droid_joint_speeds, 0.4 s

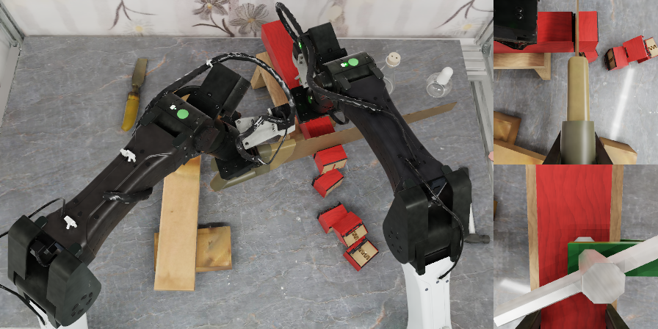R joints 21 129 121 -62 1 2, 486 -118 130, 33 11 -94, 33 -94 0, 50. L joints -36 110 104 -59 19 32, 345 -6 194, 14 -49 -86, -95 -31 2, 24. Camera -1 -1 958, 40 1 -92, 1 -100 -1

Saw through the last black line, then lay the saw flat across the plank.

[0.00, 0.00, 0.00, 0.00, 0.00, 0.00, 0.92, 0.45, -0.58, -0.51, -0.42, 0.12, 0.56, 1.00]
